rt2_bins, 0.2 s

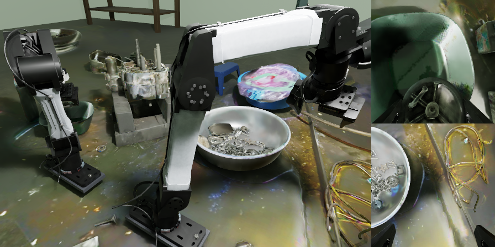R 295 -447 289, 48 -8 -88, -17 -98 -1, 95. L 168 419 147, 40 30 -87, 65 -76 4, 73. Camera -295 -432 565, 73 45 -52, 53 -85 0

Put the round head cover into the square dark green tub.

0 128 128 128 128 128 128 0 128 140 111 129 127 138 74
